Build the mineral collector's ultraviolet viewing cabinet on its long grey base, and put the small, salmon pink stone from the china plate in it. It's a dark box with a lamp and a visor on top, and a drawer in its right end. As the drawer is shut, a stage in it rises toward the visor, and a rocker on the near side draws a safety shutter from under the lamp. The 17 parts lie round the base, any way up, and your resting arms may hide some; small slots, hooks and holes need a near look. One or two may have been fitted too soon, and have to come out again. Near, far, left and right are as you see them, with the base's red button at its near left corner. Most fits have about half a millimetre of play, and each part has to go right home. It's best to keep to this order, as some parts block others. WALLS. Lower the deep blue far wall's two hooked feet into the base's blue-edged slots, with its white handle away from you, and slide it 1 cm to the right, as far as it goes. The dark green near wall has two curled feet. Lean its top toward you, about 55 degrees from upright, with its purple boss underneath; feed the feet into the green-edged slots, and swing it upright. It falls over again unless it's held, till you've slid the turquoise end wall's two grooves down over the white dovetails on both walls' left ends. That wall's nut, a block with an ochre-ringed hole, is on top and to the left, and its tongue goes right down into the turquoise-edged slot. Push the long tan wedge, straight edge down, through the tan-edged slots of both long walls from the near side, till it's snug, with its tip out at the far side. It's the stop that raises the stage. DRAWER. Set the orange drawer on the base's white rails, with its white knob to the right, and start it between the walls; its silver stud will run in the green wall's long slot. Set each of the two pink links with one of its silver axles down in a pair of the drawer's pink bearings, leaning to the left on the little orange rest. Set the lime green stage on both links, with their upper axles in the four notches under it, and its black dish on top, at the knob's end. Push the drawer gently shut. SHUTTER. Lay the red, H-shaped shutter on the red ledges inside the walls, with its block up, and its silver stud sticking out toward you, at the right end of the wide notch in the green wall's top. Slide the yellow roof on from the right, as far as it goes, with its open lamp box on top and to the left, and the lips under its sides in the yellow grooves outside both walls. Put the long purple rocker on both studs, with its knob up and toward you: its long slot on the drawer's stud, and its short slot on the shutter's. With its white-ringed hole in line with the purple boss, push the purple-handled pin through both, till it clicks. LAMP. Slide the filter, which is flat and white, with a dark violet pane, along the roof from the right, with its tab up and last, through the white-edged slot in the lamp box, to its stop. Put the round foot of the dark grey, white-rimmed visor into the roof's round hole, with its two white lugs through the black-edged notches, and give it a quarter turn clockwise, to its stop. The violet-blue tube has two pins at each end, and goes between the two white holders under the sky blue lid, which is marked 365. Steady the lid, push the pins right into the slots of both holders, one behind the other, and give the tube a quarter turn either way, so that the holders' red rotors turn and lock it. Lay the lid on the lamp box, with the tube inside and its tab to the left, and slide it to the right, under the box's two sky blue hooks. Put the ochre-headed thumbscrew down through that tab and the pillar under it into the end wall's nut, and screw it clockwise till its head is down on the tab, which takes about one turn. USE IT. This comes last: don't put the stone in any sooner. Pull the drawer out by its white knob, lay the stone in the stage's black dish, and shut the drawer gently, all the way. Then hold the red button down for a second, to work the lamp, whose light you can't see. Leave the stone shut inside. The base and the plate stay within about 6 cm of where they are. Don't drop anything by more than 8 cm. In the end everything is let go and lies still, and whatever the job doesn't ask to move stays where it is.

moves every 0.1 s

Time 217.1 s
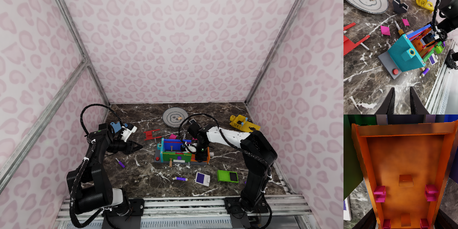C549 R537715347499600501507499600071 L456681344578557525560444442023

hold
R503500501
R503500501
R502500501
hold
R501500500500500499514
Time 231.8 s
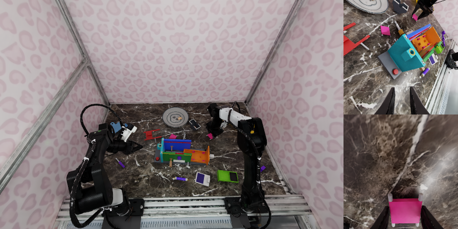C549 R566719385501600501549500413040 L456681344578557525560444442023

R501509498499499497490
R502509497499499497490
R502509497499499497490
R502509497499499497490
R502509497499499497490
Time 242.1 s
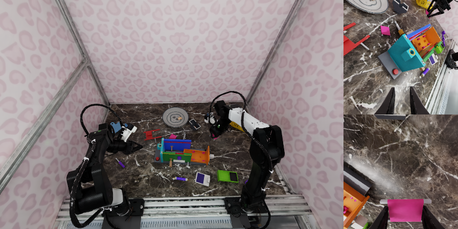C549 R564700372490599507580504560042 L456681344578557525560444442023

R487454475514493512490
R483454478518490513490
R480456480520488515490
R472464482520484516490
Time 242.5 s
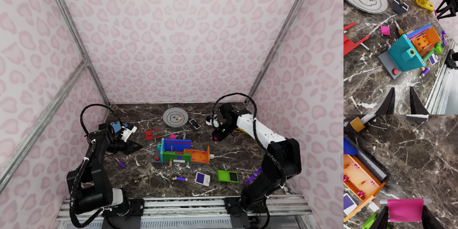C549 R561691363479597516574505567042 L456681344578557525560444442023

R466471485520482516490
R459482490518480515490
R456490495516479514490
R454493500515479514490
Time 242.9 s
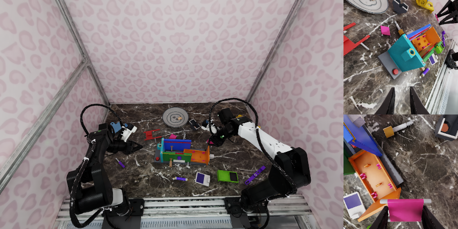C549 R551692357466592519560505580042 L456681344578557525560444442023

R454493501515479515490
R454493500515479515490
R454494498514478515490
R454495495513478515490
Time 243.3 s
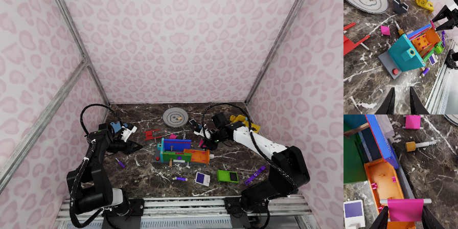C549 R540695355454587517542504591042 L456681344578557525560444442023

R454496493513478515490
R458499487510480513490
R462501484508481512490
R471499485506486510490
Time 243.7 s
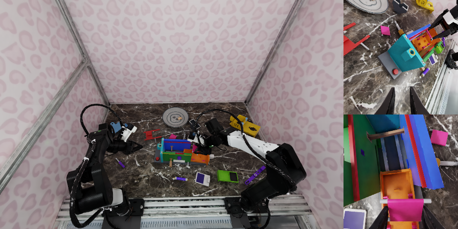C549 R530700349445583511523503597042 L456681344578557525560444442023

R479498488504490508490
R486492494504494507490
R489488499504496506490
R488493505506497507490
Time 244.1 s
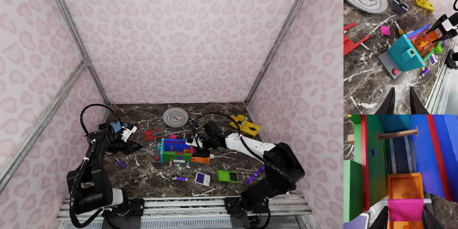C549 R527702347443582508518503598042 L456681344578557525560444442023

R486501509508497508490
R489509504505498507490
R493511499502498505490
R493501499502498505490
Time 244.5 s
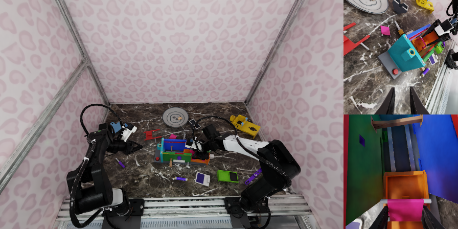C549 R527709346443582507517503598042 L456681344578557525560444442023

R492492502504498506490
R493490502504499505490
R493490501503499505490
R494490501503499504490
